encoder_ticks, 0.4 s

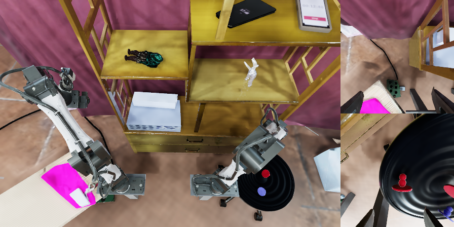R joints -49 96 55 -55 2 -17, 156 -407 21, -9 7 -99, -54 -84 -1, 64. L joints 40 89 111 -89 19 37, 275 381 311, 49 -1 -87, -1 -100 0, 92. Camera -163 -16 983, 49 1 -87, 2 -100 -1
1488,3140,2669,1418,2066,1857,64,2508,3062,3309,1037,2269,2468,92

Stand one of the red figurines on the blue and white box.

1417,3313,2723,1412,2009,1861,63,2508,3062,3309,1037,2269,2468,92
